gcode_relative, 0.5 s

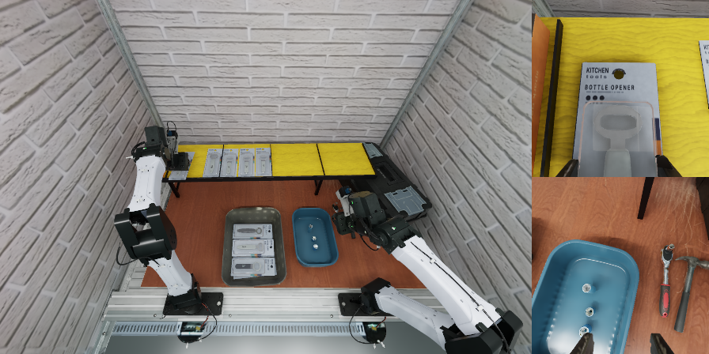R 248 -208 197, 61 16 -78, 27 -96 1, 42. L 463 402 240, 61 0 -80, 2 -100 1, 49. Camera -124 61 886, 63 -1 -78, 0 -100 1

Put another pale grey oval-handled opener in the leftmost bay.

T1 G91 G1 X0.0 Y0.0 Z0.0 A0.0 B0.0 C0.0 S42.5
T2 G91 G1 X13.1 Y5.5 Z-6.7 A-0.1 B-0.3 C0.0 S45.9
